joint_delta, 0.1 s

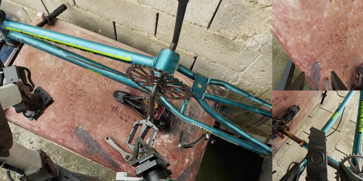R joints 53 51 11 19 8 -110, 201 0 323, 66 66 -35, -4 50 86, 66. L joints 46 97 34 -20 9 -29, 190 389 148, 19 -2 -98, 94 -28 19, 44. Camera 96 -27 1075, 30 15 -94, 46 -89 0

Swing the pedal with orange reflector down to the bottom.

R505495488501516499501 L500500500500500500501
